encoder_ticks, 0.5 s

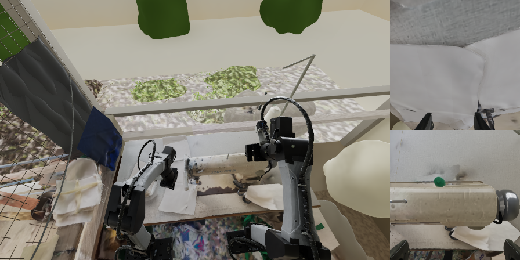R joints -12 76 99 -84 -6 -11, 274 -270 323, 48 0 -88, 0 -100 0, 93. L joints -18 100 67 -59 9 -92, 273 115 66, -9 -14 -99, 96 -28 -4, 42. Camera -49 1 902, 63 -3 -78, -8 -100 -3
1911,2917,3169,1094,1982,1928,93,1844,3191,2811,1377,2152,1004,42

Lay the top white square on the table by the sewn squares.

1911,2917,3169,1094,1982,1928,93,1844,3180,2817,1375,2148,1011,43
